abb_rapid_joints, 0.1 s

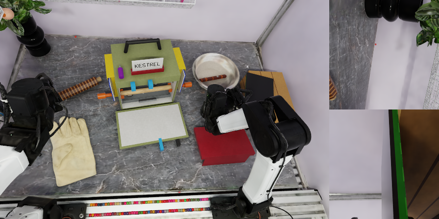R joints 15 116 42 56 81 108, 386 -375 99, 39 -92 -5, -3 4 -100, 41. L joints -9 64 37 2 -24 -102, 365 317 203, 88 28 -38, 36 14 92, 41. Camera 12 22 734, 44 -10 -89, -5 -99 9
T_ROB_R: MoveAbsJ [14.5,116.4,41.7,56.3,80.6,108.1], vmax, fine, tool0;
T_ROB_R: g_MoveTo 41.2;
T_ROB_L: MoveAbsJ [-8.5,63.6,37.3,2.4,-23.7,-101.7], vmax, fine, tool0;
T_ROB_L: g_MoveTo 40.6;

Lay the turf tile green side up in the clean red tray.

T_ROB_R: MoveAbsJ [14.5,116.4,41.7,56.3,80.7,108.1], vmax, fine, tool0;
T_ROB_R: g_MoveTo 35.1;
T_ROB_L: g_MoveTo 40.4;
